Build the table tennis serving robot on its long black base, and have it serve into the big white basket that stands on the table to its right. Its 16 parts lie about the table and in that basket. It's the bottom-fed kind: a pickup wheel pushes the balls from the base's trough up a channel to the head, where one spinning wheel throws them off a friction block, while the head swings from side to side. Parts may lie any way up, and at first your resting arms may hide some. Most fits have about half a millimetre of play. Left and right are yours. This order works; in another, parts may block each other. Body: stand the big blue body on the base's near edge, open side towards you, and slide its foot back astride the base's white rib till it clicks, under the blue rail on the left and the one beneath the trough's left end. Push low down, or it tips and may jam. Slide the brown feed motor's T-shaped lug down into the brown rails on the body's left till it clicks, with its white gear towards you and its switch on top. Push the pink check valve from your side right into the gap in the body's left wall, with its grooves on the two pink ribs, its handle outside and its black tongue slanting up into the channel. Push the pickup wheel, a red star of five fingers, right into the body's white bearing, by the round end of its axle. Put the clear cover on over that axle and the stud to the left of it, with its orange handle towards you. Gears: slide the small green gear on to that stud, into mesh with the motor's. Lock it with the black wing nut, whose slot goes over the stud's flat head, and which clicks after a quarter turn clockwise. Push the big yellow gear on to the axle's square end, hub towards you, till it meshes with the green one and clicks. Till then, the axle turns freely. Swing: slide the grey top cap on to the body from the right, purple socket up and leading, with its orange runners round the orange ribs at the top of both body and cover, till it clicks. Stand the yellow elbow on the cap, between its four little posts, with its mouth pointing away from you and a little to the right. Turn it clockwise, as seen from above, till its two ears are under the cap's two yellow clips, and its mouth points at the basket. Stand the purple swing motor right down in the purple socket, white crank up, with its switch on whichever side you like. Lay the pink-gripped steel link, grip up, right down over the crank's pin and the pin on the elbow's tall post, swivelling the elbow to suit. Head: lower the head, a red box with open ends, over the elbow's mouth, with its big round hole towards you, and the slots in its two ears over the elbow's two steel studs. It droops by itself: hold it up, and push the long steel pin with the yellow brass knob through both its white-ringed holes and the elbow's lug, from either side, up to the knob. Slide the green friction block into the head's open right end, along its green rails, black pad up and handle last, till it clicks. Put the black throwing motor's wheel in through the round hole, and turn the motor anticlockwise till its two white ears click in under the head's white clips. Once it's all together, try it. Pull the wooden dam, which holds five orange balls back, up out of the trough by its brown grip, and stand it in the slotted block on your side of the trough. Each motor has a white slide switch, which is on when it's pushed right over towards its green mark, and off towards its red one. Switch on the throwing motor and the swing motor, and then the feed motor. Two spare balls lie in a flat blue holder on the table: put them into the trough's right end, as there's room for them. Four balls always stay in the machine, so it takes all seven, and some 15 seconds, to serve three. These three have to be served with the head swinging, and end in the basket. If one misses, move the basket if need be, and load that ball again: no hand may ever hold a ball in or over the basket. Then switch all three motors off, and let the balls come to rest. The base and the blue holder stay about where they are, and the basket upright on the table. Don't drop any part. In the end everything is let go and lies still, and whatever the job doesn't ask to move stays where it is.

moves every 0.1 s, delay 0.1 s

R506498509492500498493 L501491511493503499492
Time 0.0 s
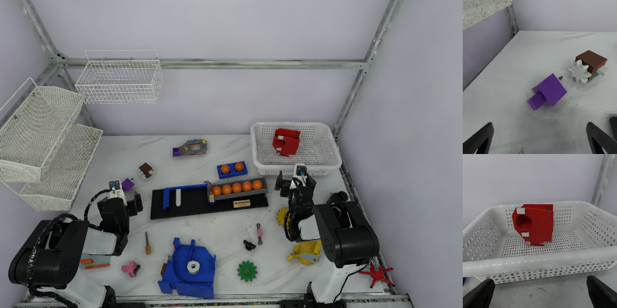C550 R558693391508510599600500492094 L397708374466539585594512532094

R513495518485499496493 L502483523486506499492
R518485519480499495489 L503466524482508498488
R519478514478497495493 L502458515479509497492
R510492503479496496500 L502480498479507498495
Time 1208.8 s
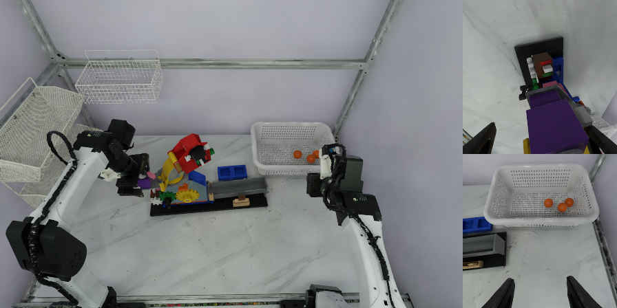C550 R566663365496563577600501504053 L429676365519596518504481598089

L500503499
L499503499
L499503499
L499503499
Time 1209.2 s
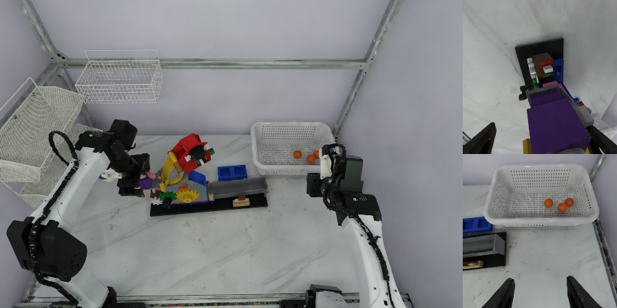C550 R566663365496563577600501504053 L429676364518597518503481598089

L500503499
L500503499
L500503499
L500503499
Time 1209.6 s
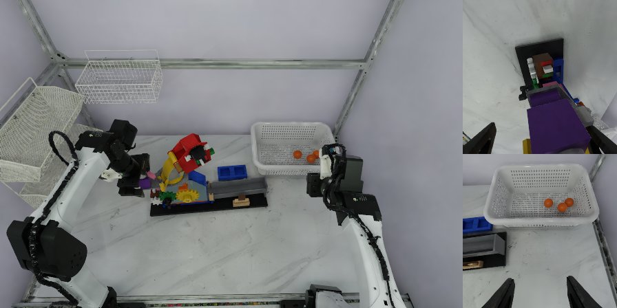C550 R566663365496563577600501504053 L429676364518597518503481598089

L500503499
L500503499
L500503499
L500503500
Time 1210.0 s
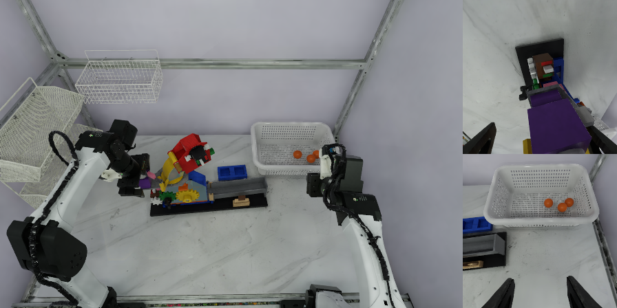C550 R566663365496563577600501504053 L429676364518597518503481598089

L500502500
L500502500
L500502501
L500502501
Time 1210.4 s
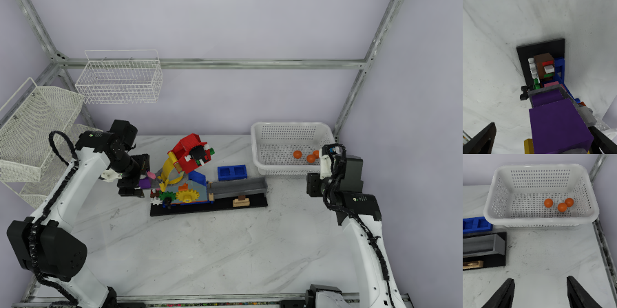C550 R566663365496563577600501504053 L429676364518597518503482598089

L499502501
L500502501
L500502501
L500502501
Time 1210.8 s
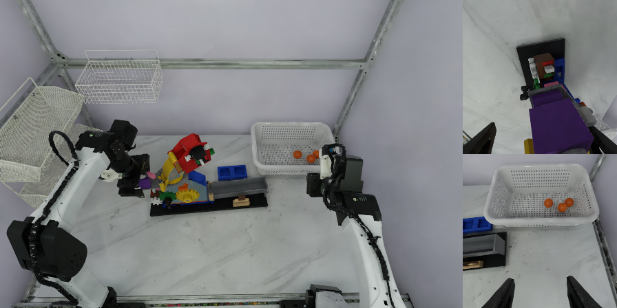C550 R566663365496563577600501504053 L429676364518597518503482598089

L500502501
L500502501
L499502501
hold
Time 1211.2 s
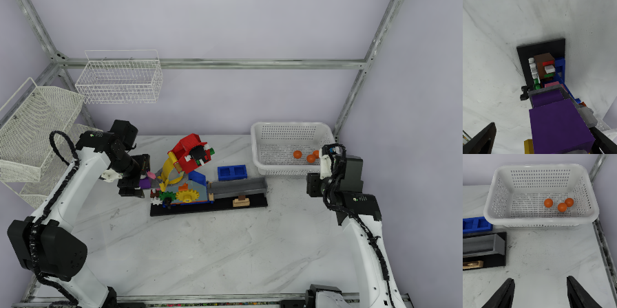C550 R566663365496563577600501504053 L429676364518597517503482598089

hold
hold
hold
hold
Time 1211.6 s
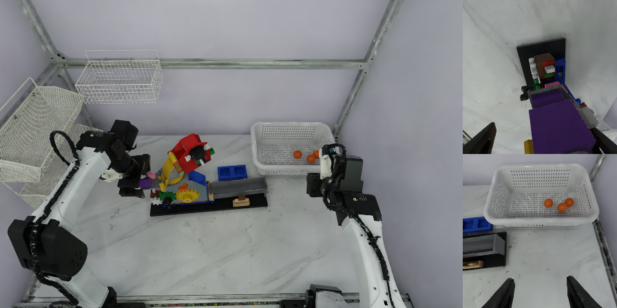C550 R566663365496563577600501504053 L429676364518597517503482598089

hold
hold
hold
hold
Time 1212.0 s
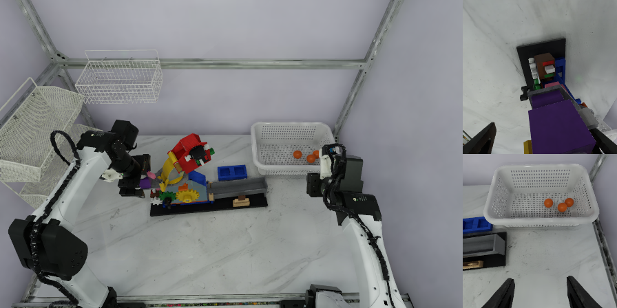C550 R566663365496563577600501504053 L429677364518597517503482598089

hold
hold
hold
hold
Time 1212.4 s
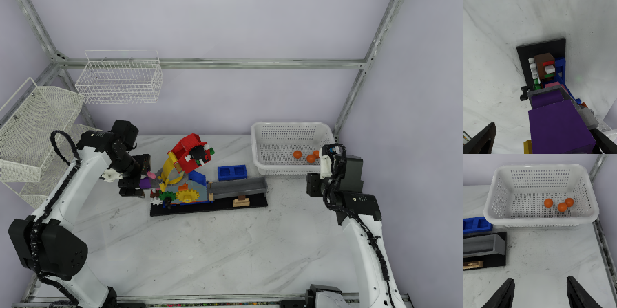C550 R566663365496563577600501504053 L429677364518597517503482598089

hold
hold
hold
hold
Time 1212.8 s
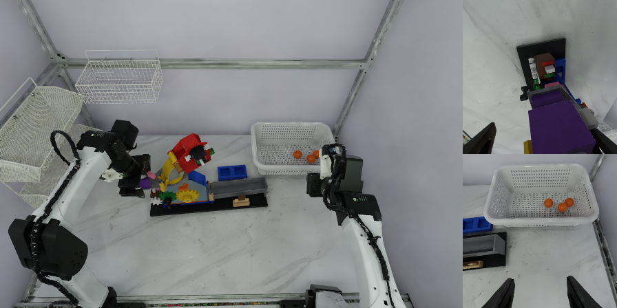C550 R566663365496563577600501504053 L429677364518597517503482598089

hold
hold
hold
hold
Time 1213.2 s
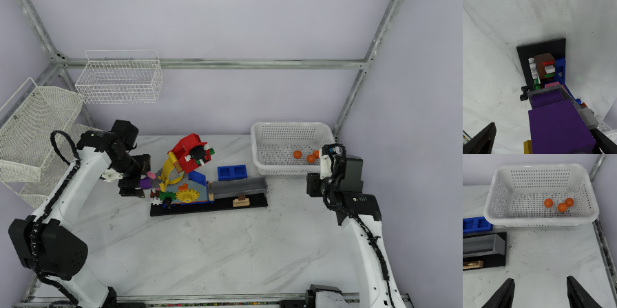C550 R566663365496563577600501504053 L429677364518597517503482598089

hold
hold
hold
hold
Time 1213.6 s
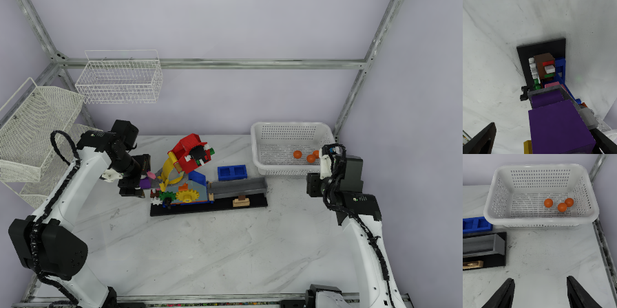C550 R566663365496563577600501504053 L429677364518597517503482598089

hold
hold
hold
hold
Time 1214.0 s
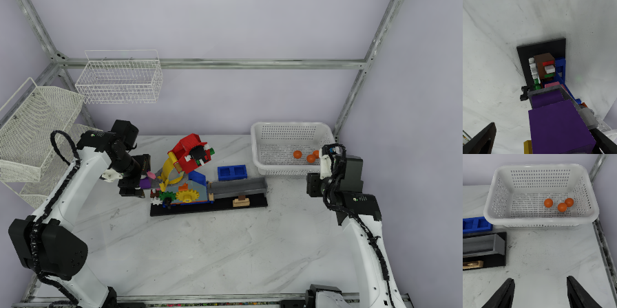C550 R566663365496563577600501504053 L429677364518597517503482598089

hold
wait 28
R487498509504495501500 L503498500
R475497518507490501500 L505496500
R469496523509487502500 L506495500
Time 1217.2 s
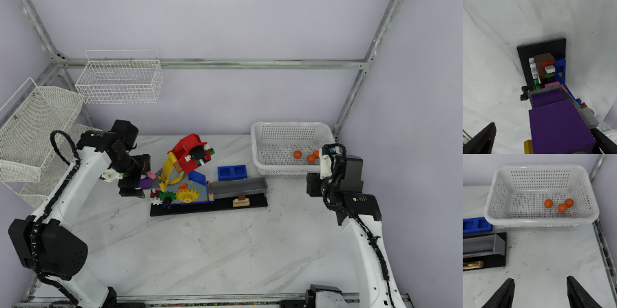C550 R565662366496562578600501505053 L429676364518597516503483598089

R462498525510484502500 L504491500
R459496525511483502500 L502487499
R460494522512484502500 L501485499
R458492520513484502500 L499484498
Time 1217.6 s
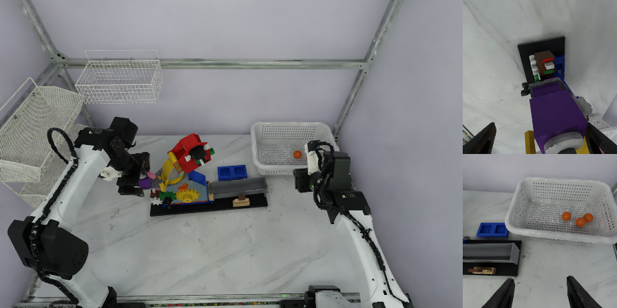C550 R554662372483556581598502520053 L430673364518597517503482598089

R457491518513483503500 L498484497
R458491516513484502500 L498486497
R456491514513484503500 L497487496499503501500
R454490512514483503500 L496488495500505501500
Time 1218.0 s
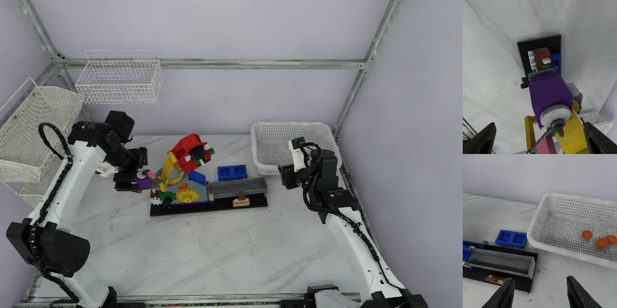C550 R540660376467546583593501536053 L430666363518597518503481598089

R457490510513484503500 L495490495501507502500
R456489507513483503500 L491490495503511503500
R454489503514483503500 L489490495506515504500
R456490501513484503500 L489490495507516504500
